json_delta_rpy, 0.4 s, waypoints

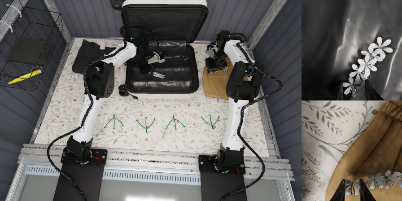R 501 -299 41, 12 7 -99, 25 -97 -4, 22. L 466 38 43, 6 -38 -92, -93 -37 9, 34. Camera -144 1 862, 47 2 -88, 6 -100 0

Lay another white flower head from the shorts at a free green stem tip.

{"right": {"position": {"x": 3.6, "y": -0.3, "z": 11.2}, "rotation": {"roll": 0.0, "pitch": -1.2, "yaw": 0.0}, "grip": 0.20}, "left": {"position": {"x": -1.0, "y": 2.5, "z": -7.9}, "rotation": {"roll": 0.7, "pitch": 0.8, "yaw": 0.5}}}
